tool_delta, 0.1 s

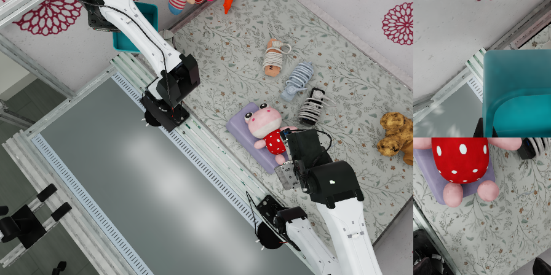R 271 665 89, 27 93 25, 85 -35 38, 91. L -275 586 498, -23 89 40, 97 22 7, 3. Camera 863, 0 97 25, 100 0 0

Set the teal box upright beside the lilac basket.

R491498505501496500501 L520535503489508510497
